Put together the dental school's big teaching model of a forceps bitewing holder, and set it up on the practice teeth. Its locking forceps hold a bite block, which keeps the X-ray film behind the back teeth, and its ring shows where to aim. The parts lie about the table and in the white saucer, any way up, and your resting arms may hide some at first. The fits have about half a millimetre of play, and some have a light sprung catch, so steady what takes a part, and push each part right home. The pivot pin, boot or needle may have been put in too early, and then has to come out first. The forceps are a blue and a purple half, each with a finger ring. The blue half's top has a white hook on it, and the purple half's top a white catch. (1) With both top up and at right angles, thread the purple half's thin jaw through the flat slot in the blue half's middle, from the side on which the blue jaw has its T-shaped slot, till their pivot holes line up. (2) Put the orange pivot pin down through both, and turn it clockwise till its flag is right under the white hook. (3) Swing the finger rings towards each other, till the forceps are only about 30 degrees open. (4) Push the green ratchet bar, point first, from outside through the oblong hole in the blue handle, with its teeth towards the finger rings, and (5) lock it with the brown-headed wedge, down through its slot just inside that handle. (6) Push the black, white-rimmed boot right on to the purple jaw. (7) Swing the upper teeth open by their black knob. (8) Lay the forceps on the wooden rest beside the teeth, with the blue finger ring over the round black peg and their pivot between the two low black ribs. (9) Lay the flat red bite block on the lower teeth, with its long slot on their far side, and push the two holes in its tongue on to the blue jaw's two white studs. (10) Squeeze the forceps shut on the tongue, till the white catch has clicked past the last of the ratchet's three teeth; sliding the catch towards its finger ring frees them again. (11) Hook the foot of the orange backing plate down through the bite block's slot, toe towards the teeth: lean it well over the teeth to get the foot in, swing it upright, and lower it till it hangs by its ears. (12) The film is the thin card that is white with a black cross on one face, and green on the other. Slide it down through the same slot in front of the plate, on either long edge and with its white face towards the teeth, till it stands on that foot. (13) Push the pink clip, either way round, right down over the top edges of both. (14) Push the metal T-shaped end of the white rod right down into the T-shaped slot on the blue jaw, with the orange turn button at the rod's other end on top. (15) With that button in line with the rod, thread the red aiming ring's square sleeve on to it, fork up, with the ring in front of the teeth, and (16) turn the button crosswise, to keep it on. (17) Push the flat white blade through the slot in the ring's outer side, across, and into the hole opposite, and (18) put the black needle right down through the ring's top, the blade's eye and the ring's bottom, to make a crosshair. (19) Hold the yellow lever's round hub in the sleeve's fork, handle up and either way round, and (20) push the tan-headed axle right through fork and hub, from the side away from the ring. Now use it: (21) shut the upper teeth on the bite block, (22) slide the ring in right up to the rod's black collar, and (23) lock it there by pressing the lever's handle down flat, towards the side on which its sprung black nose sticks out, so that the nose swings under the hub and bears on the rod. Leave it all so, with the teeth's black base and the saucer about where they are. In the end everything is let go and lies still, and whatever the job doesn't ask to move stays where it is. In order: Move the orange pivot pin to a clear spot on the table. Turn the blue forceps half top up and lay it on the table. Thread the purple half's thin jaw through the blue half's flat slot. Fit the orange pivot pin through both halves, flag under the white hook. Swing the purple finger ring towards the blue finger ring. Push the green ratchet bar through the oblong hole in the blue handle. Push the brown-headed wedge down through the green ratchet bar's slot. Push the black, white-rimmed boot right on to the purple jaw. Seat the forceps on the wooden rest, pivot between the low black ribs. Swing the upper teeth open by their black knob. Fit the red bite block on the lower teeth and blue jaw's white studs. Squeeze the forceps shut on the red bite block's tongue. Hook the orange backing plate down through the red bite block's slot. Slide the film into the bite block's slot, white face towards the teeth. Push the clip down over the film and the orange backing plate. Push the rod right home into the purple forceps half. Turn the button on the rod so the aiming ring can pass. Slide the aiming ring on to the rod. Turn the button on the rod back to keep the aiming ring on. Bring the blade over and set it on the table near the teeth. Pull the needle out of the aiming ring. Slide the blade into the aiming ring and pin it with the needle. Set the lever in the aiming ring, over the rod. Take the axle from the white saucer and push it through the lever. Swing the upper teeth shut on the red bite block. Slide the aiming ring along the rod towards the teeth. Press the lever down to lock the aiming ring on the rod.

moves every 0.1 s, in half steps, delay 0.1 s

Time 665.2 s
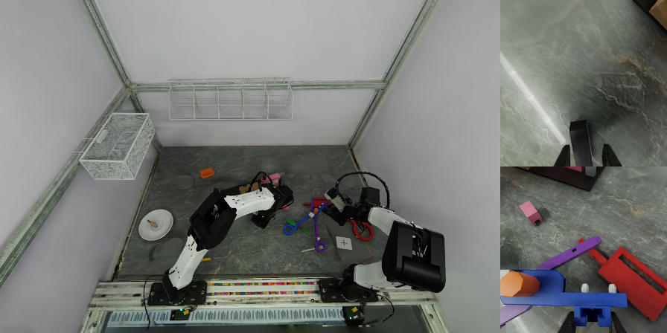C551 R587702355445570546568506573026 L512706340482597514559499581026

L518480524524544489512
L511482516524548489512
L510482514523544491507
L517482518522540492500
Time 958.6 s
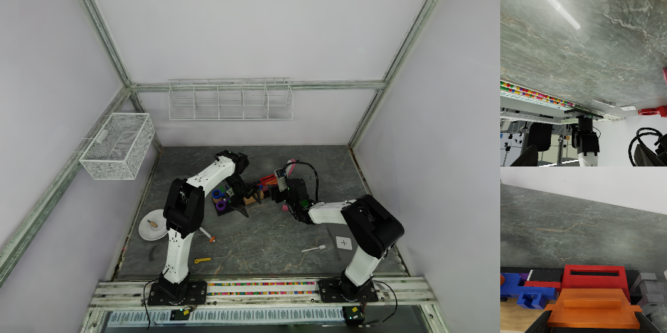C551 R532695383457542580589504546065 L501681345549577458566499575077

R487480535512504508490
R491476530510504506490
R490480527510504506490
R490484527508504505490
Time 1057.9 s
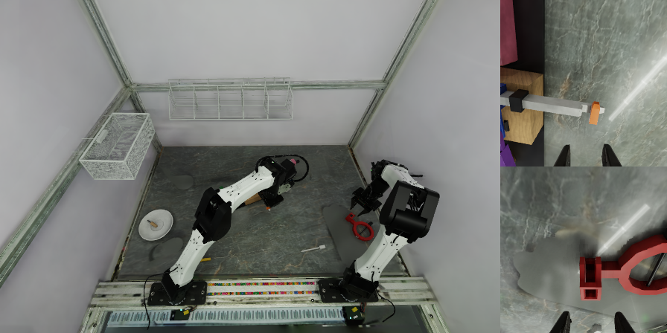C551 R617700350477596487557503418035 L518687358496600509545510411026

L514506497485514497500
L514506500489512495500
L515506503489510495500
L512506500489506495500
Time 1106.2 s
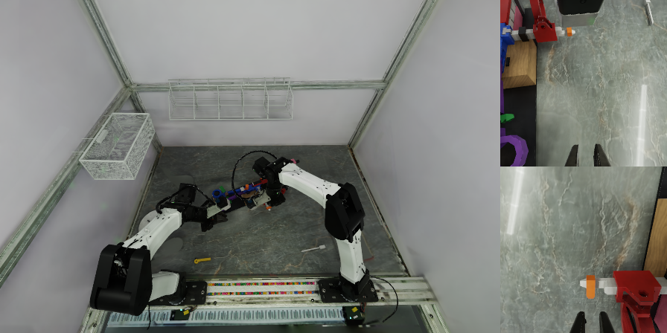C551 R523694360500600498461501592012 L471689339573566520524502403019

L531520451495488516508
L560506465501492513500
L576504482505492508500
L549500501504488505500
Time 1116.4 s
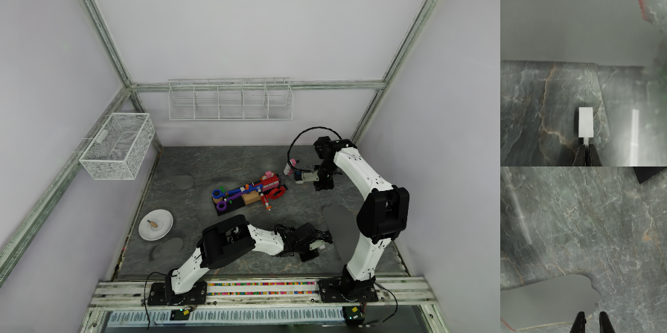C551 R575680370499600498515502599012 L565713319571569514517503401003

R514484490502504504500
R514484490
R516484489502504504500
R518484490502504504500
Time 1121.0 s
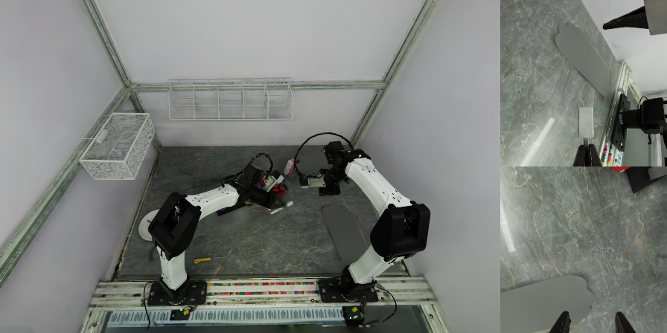C551 R574676364489598514502486599036 L529678349588548493533429437003

R443460482541458517500 L508480503507502493498
R443458482543458518500 L503498502
R444458483543458518500 L502504501
R443458482543458518500 L500506500
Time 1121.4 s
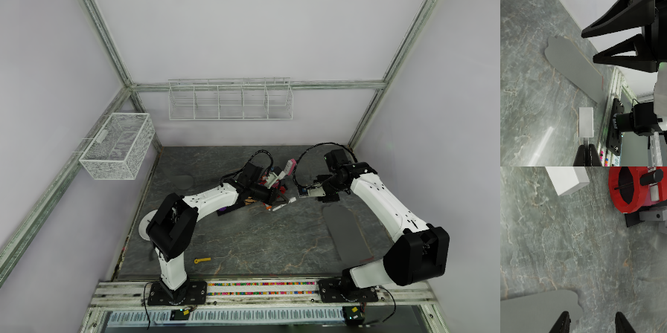C551 R567673358478594527484470594036 L531675349589544493530430435003

R444458480543460518500 L499506502
R444458480542460520500 L499506502
R459464490532472516500 L499506502
R461464494531474515500 L499506502
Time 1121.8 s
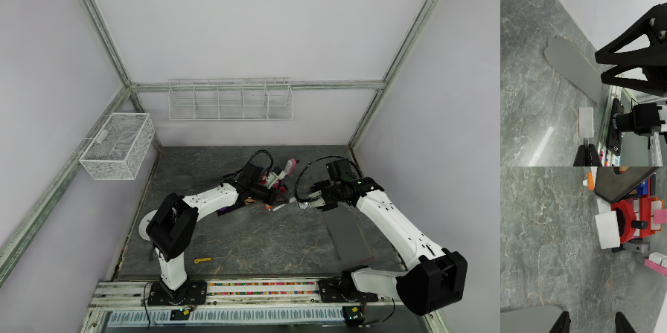C551 R560670352466587536471454584036 L531675349589544493530430435003

R461466494528474511500 L499506502
R463470488528474511500 L499506502
R471468493524480511500 L499506502
R476470497522484510500 L499506502
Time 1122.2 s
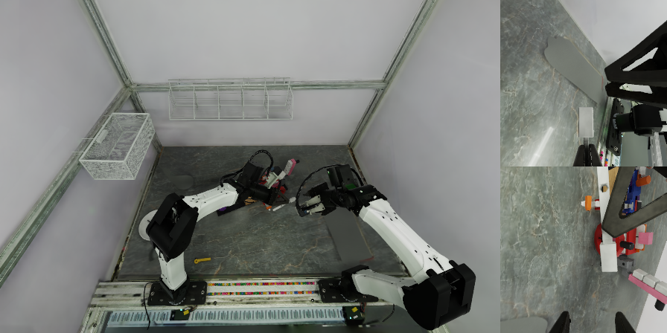C551 R556669350459582540464446576036 L531675349589544493530430435003

R477472499520486510500 L499506502
R474474495520484510500 L499506502
R475472494520484510500 L499506502
R479472499518488509500 L499506502
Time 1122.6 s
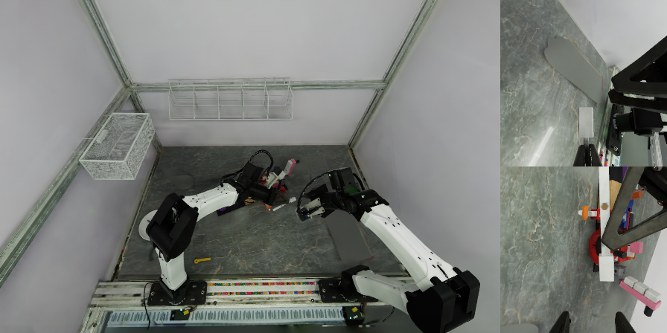C551 R554668349455579541462442572036 L531675349589544493530430435003

R481476497516488508500 L499506502
R482478495515490507500 L499506502
R484480495513490506500 L500506500
R488478500513494506500 L500504500
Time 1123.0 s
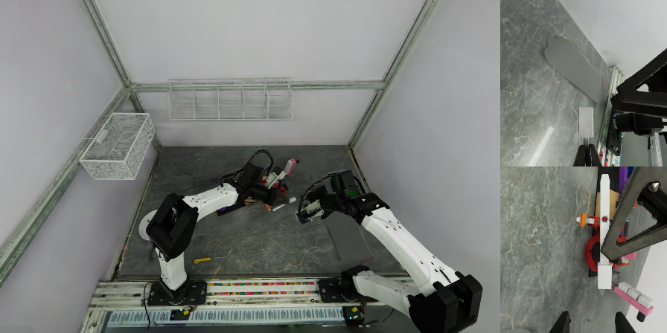C551 R552667347452577541459438568036 L531675349589545493530430435003

R491478503511496505500 L500504500
R491480503510496506500 L500504500
R491480503508496505500
R492480505508496505500
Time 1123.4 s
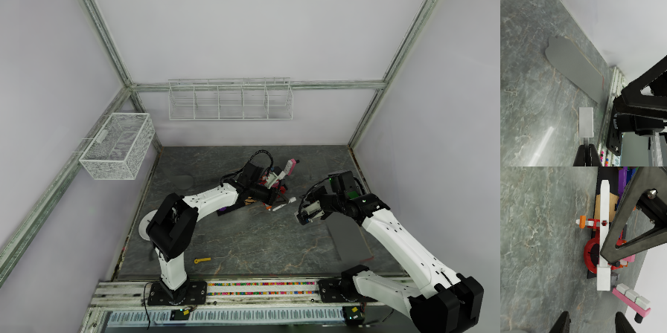C551 R552667347451576542459437566036 L530675349589545493530430435003

R493482503509498504500
R495486504508498503500
R496492502
hold
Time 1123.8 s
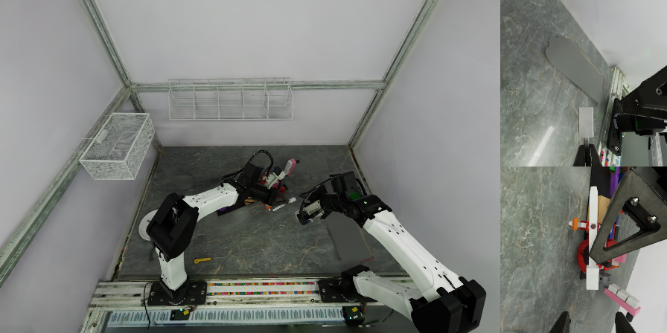C551 R551664347449574545460434563036 L530675349589545493530430435003

hold
R500504500
R501504498
R501504498
R501504498
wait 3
R494506510501504503500
R487510520501508506500
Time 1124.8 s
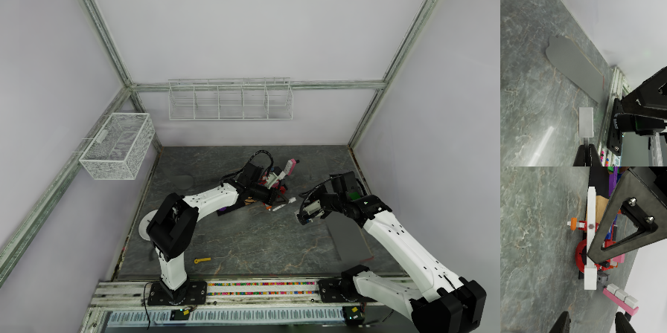C551 R551665347449573545459433563036 L530675349589545493530430435003

R483518520500508504500
R485518519499506502500
R491512518502506501500
R494508520502508501500
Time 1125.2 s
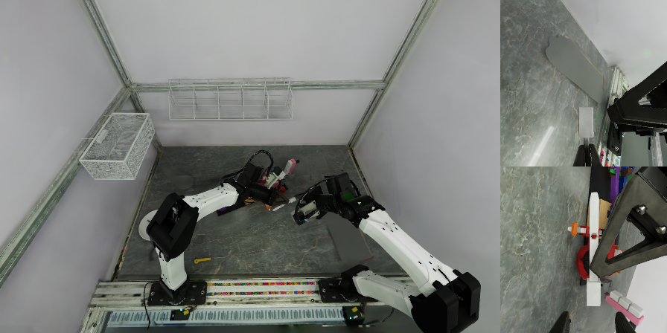C551 R548668349448573543460434564036 L530675349589545493530430435003

R495508518502508501500
R493508519502506501500
R494510517502506501500
R494510520502506501500
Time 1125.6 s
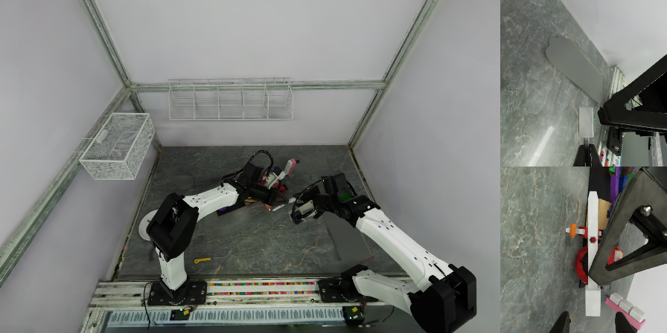C551 R546670350448573544461434564036 L530675349589545493530430435003

R495510516502506501500
R495512516
R498508511
R500504512
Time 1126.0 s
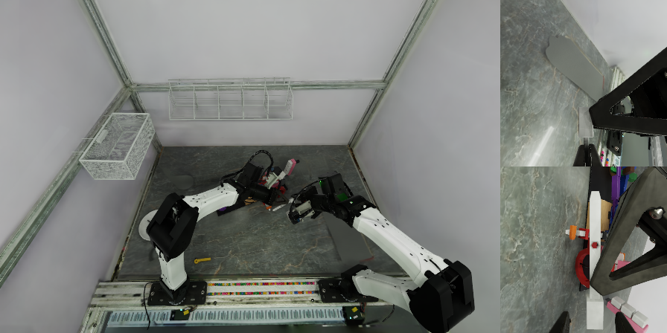C551 R545672351448573544461434564036 L531675349589545493530430435003

R502498511
R503498509
R503500509
R503500509
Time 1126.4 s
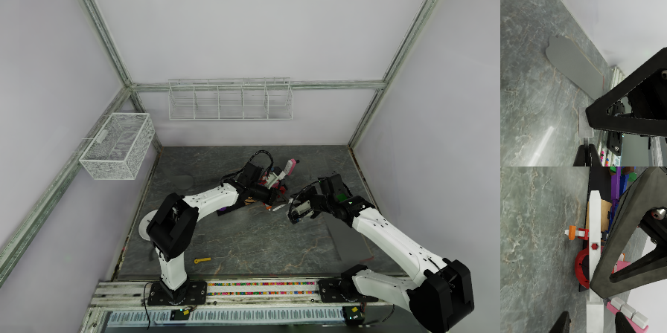C551 R545672351448573544461433564036 L531675349589545493530430435003

R503500507
R502500504
hold
hold
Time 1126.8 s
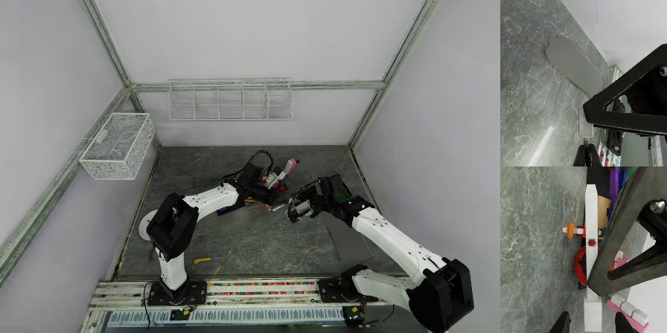C551 R545672352449573546462433564036 L531675349589545493530430435003

hold
hold
R500500500498498499469
R500500500498498499469
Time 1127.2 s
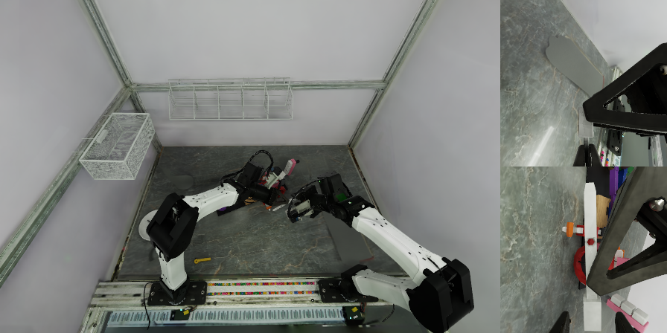C551 R545672352449573546463433564020 L531675349589545493530430435003

R500500500498498499485
R498498499500498500494
R498498499500498500494
R498496499500498500494
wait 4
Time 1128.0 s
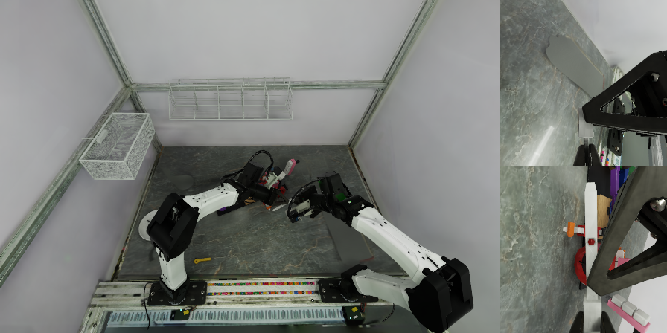C551 R545672352449573545462434565012 L531676349589545493531430435003

hold
hold
hold
L500498500500500500514
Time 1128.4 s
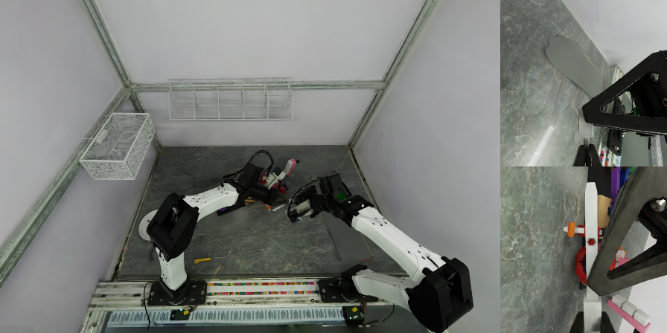C551 R545672352449573545462434565012 L531676349589545493531430435003

L500498500501500498514
L500498500501500498510
hold
hold
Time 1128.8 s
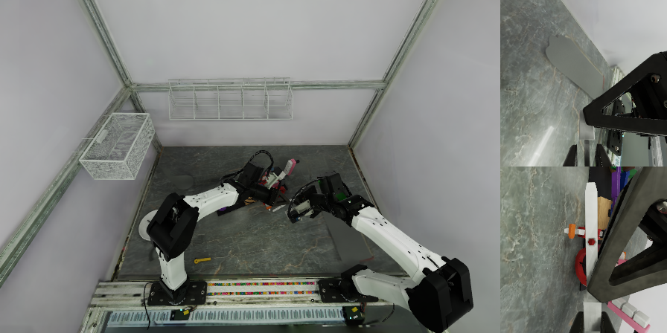C551 R545672352448573544461434565013 L531676349589545493530430435015

hold
L484494499497500501500
L471490498
L463488495497502501500
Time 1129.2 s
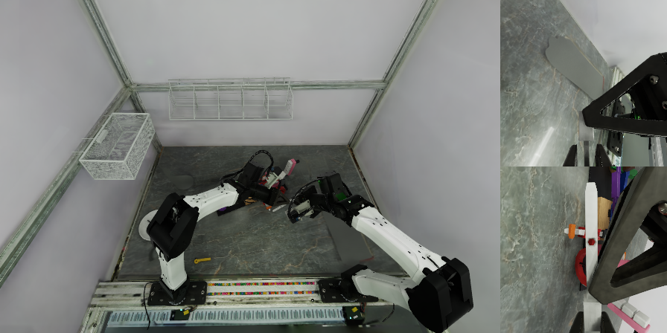C551 R545672352448573544461434565013 L530676349589545493530430435015

L467488493
L468484491
L472486489
L470486491
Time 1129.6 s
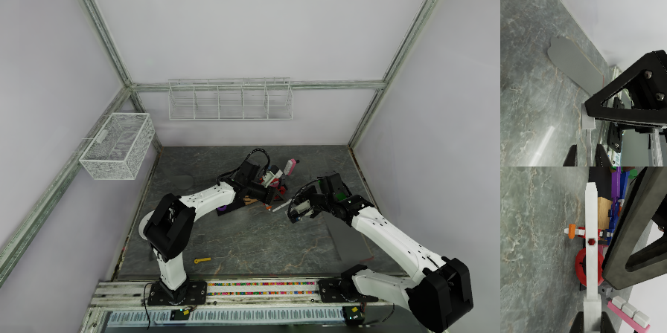C551 R545672352448573544461434565013 L527674350589545493530431434015

L469486492
L475488491
L475486491
L474484493498500499500
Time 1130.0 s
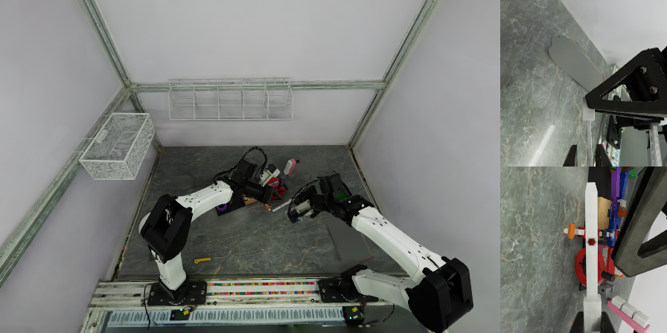C551 R545672352448573544462434564013 L525673350589545493530431435015

L478486493
L481488493
L488492490
L488496490
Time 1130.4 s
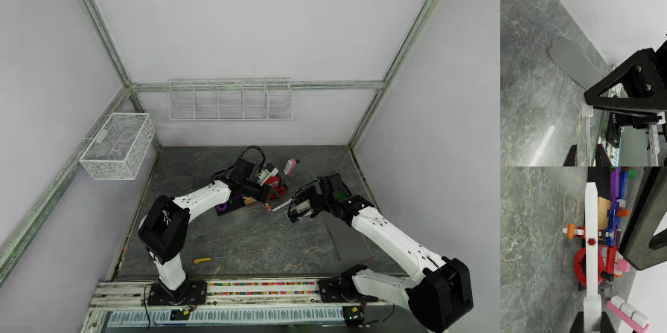C551 R545672352448573545462434564013 L523672350589544494530431434015

L488494490
L488494490
L490494494
L493496496
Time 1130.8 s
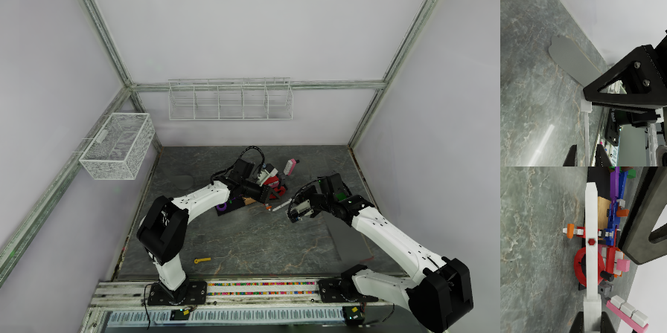C551 R545672352448573545462434564013 L522671350589544493530430435015

L497502498
L498504499
hold
hold
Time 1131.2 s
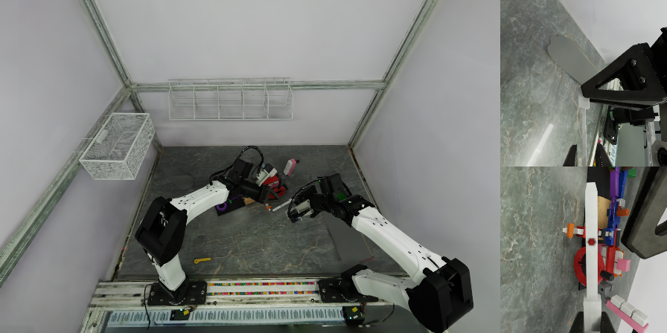C551 R545672352448573545462434564013 L522671349589544493529430435015

hold
R512516510491498496490 L488498497501502503500
R525530521481496493490 L475496494500504504500
R533544526473492490490 L464494489498506503500
R534554522468486487490 L461488487498506503500
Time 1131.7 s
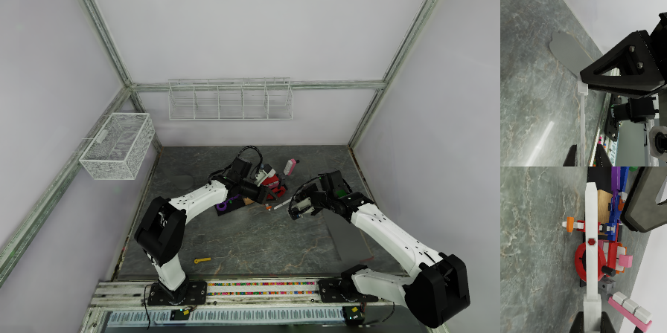C551 R548673355451575543462436567013 L520672349589546492530430435015

R532554521467488488490 L464486496505506503515
R533550526468492491490 L470488507510504506515
R535548530468496491490 L473486516515502507508
R537548531468498491490 L475480524517502506500
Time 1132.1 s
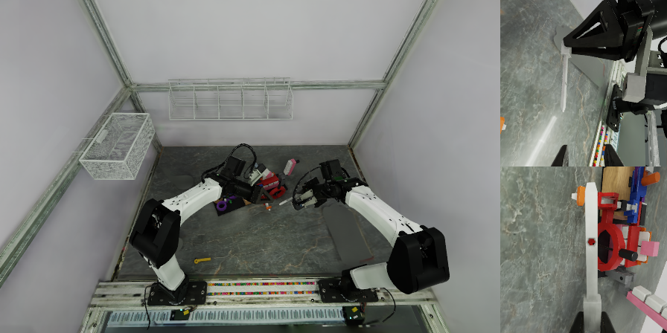C551 R555681365456584532459450576013 L513671349587548491531432434029

R539550532465496492490 L486486534523502508500
R541554533462496492490 L496496540527502513500
R542558534459498493490 L504508543530504517500
R529548514466496495490 L505518537524502515500
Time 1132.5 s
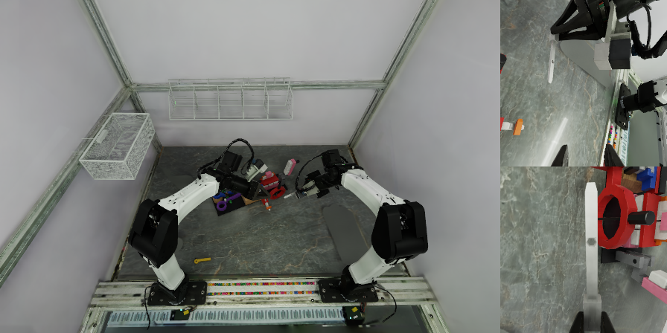C551 R562687377462589523459461583013 L511667354586551496531441425029

R527548513464496493490 L510532537520502517500
R531550515461496494490 L512538536519502519500
R539556532458498492490 L517536544520504520500
R536556514462498492490 L515530536518502516500
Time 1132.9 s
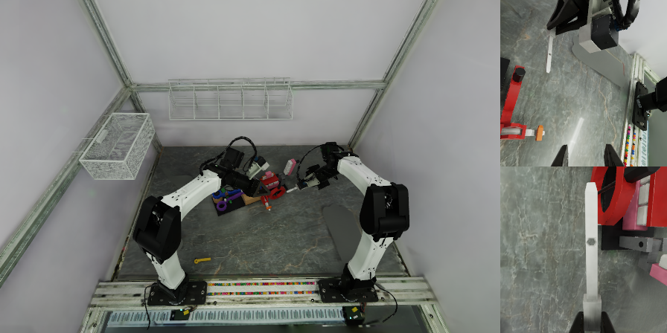C551 R566691387464592514459471587013 L512669359583556500533451419029

R534558505459498490490 L517532532520504517500
R533556504454498490490 L519536534523504520500
R537562524453500489490 L523538541526504522500
R533560500456500491490 L520534536521504518500
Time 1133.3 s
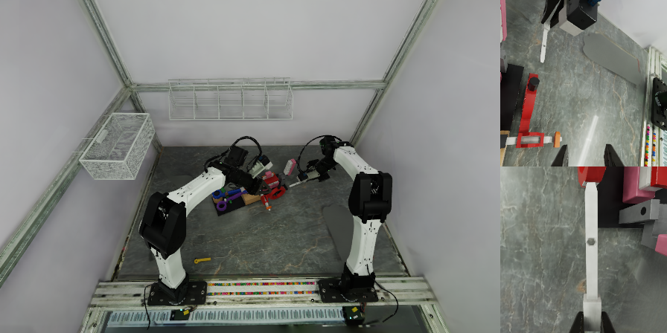C551 R570696396468594506459481589013 L513671362579561503534460415029

R508556477458500492490 L521542545526504522500
R480546464459498493490 L525546554535504527500
R477532469467498496490 L521542545528504523500
R482532462471498498490 L524542544528504523500
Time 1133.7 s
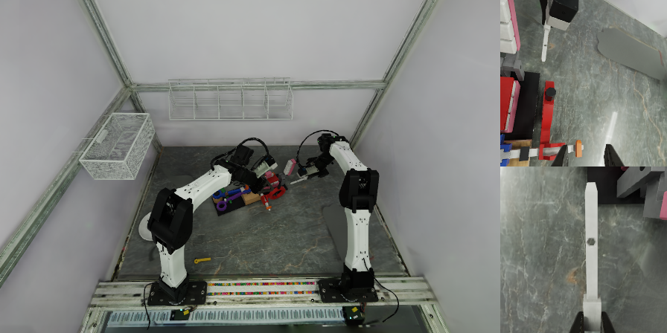C551 R572702403472596498460490591013 L517675368573567509533476409029

R494530451471498498490 L521538545529504521500
R502524456475500498490 L525534549529504521500
R500524462477500499490 L521530537522502517500
R502526463479500499490 L521528535520500513500
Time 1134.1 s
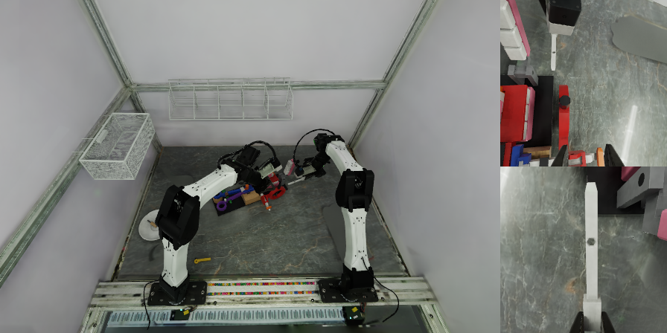C551 R570703401472596493460495591013 L519678372568572515532490406029

R502524468481498500490 L518526531519500512500
R502516475486498500490 L522524533517500511500
R500510481490498501490 L522524533517500511500
R499504490 L521520530515500510500
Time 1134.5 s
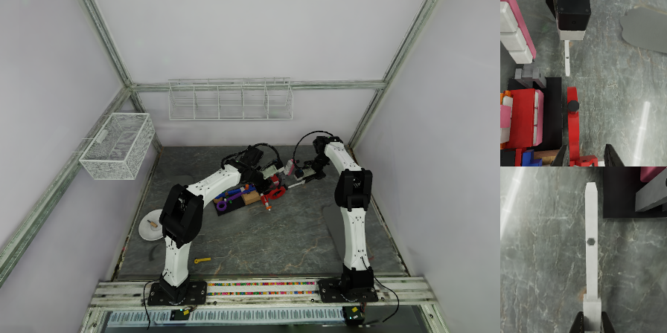C551 R571706397473595485460502591013 L520679374565574519531497405029

R497498498 L520520527513500509500
R497496501 L523520527513500506500
L523520524510500506500
L519518519508500505500
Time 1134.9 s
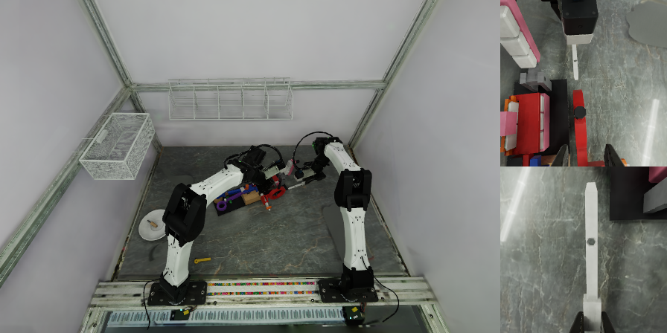C551 R571706397473595485459503591013 L522681375563575521530501405029

L517512518507498504500
L514512516505498503500
L514510516
L515510514
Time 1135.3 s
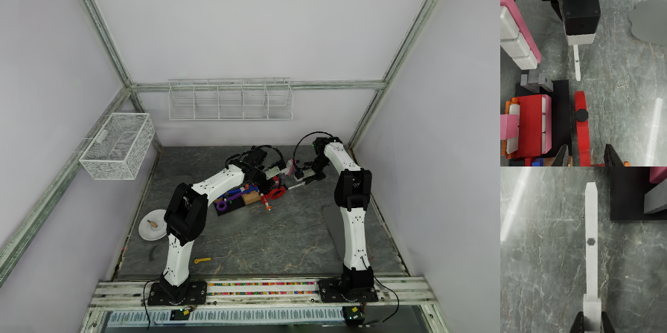C551 R571706397473595485459503591013 L522681376562575522529503405029

L512512510
L507508507
L501502506
L501498506
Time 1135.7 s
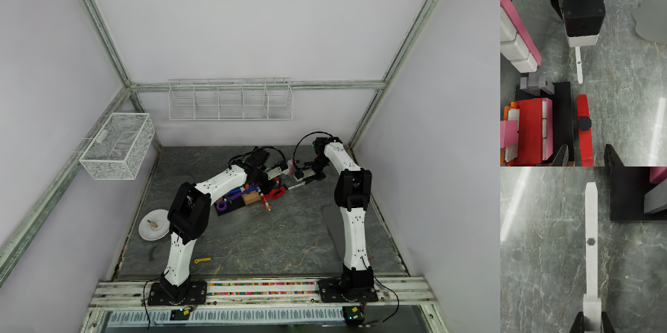C551 R570706397473595485459503591013 L524683377561576523530505405029

L501496503
hold
hold
hold
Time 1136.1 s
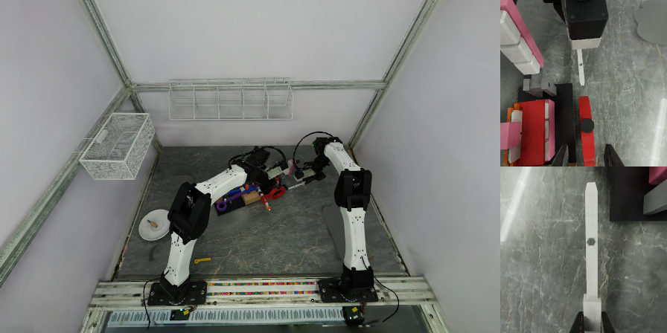C551 R570706397472595485459503591013 L524682378561575523530505405029

hold
L508510503
L516516505501500498500
L522522507
L519520503
L518516502
L514510504
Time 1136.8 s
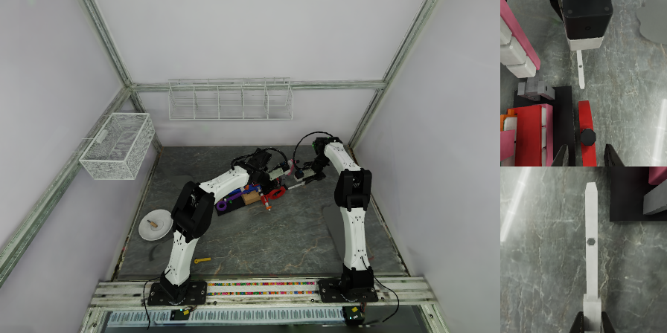C551 R570706397472595485459503591013 L526686378562575523529505405029

L514510504
L512510503
L513512501
L513512501
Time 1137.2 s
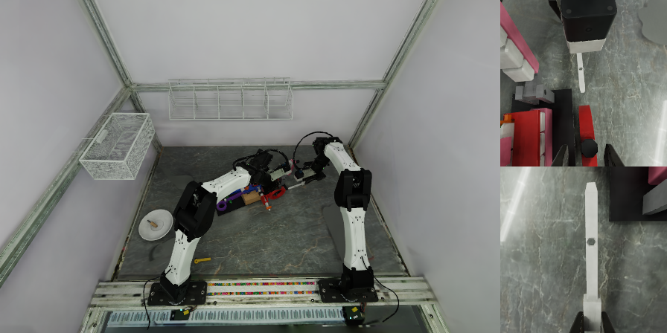C551 R570706397472595485459503591013 L528687379562575524529506405029

L512508500
L507506500
L506502499
hold
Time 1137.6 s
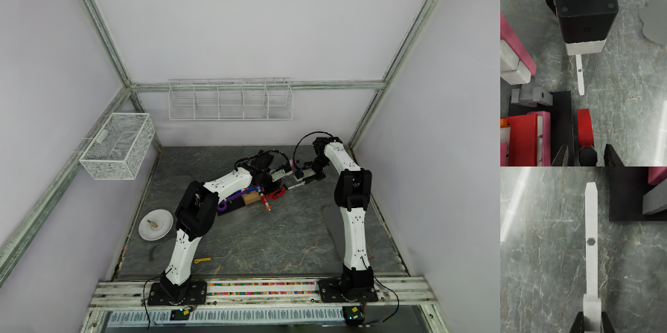C551 R570706397472595485459503591013 L529688379562575524529506405029

hold
hold
hold
hold
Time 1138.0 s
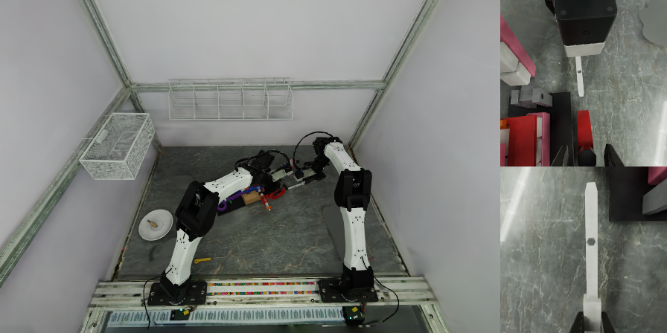C551 R570706397472595485459503591013 L529688379562575524530506405029

L500502500499500502476
L500500500499500502476
L498500499499500502489
L497502498499500502494
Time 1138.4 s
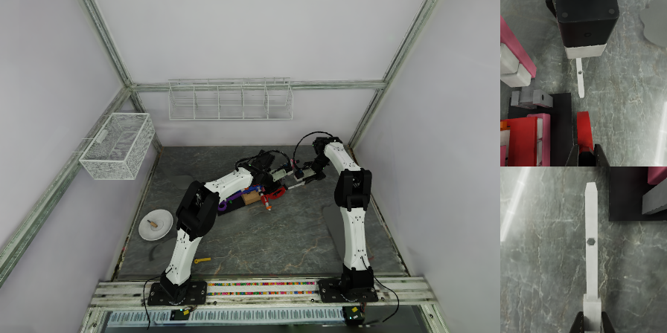C551 R570706397472595485459503591013 L530688379562575524530506405012

L497502498499500502494
L498502496499500502494
L494492494
L494484491496500502490
L494472491
L495462492
L494458494
